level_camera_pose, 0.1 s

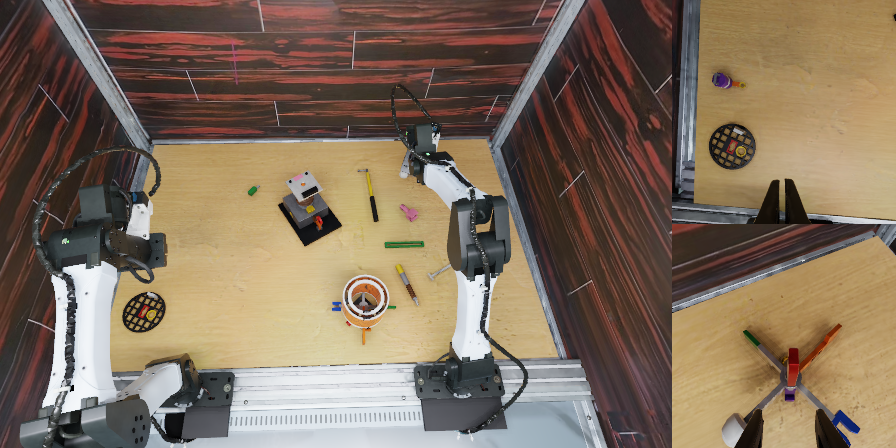R 263 841 689, 26 73 63, 92 1 -38, 33. L -361 699 331, -5 92 39, 99 1 11, 7. Camera 936, 1 86 50, 100 -1 0
R566710422526573563592501462033 L410675333495592539599501511007

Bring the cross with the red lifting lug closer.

R567710423527572564592500460034 L410677332496593537599500511007
